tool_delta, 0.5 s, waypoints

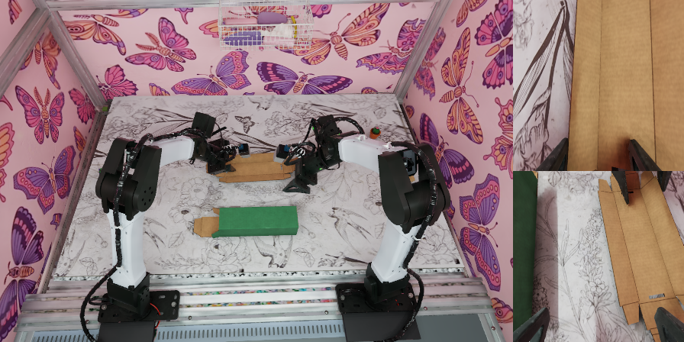R 93 805 504, -66 75 6, 9 0 100, 91. L -82 853 590, 53 80 29, 8 29 -95, 53. Camera 877, 0 84 54, 100 0 0

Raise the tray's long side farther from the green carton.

R500500500500500500501 L495506505497497500498
